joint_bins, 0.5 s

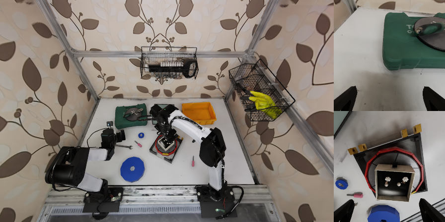R joints 44 113 105 -78 3 92, 288 -36 147, 8 2 -100, -74 -67 -7, 95. L joints -5 87 21 36 -13 -6, 364 309 64, 85 15 -51, 17 -99 -1, 95. Camera -121 -35 885, 63 -1 -78, -1 -100 0

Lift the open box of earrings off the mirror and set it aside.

129 132 133 126 124 132 255 128 128 128 128 128 128 255
